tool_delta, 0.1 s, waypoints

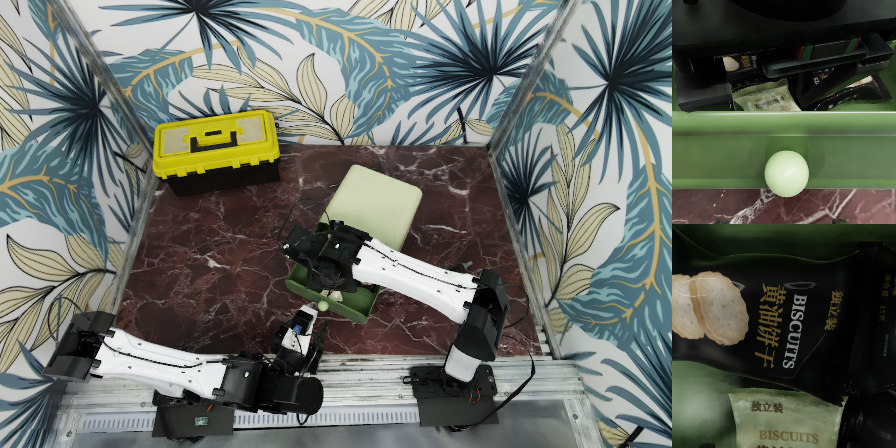R -2 784 314, -4 97 24, 100 5 -6, 55. L -40 775 213, 40 35 85, 90 0 -43, 44. Camera 962, 1 86 51, 100 -1 0

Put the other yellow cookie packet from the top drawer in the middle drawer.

R501504508498499499501 L500500500501501500501
